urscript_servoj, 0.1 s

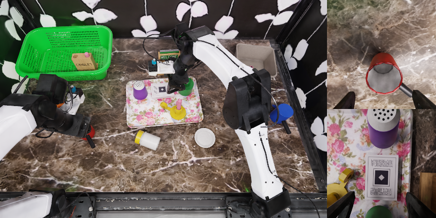R joints 25 144 132 -70 -24 -70, 443 -28 68, -5 42 -91, 99 11 -1, 75. L joints -7 74 48 -52 1 7, 246 282 90, 18 -3 -98, -19 -98 0, 80. Camera -3 -2 719, 45 -1 -89, 0 -100 1
servoj([0.4343, 2.5089, 2.2988, -1.2287, -0.4149, -1.2296]) # right
rq_move(50) # right
servoj([-0.1291, 1.2957, 0.8426, -0.9092, 0.0090, 0.1215]) # left
rq_move(36) # left

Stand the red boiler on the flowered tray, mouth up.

servoj([0.4355, 2.5099, 2.2961, -1.2208, -0.4112, -1.2209]) # right
rq_move(51) # right
servoj([-0.1363, 1.3454, 0.7803, -0.7932, 0.0159, 0.1128]) # left
rq_move(34) # left
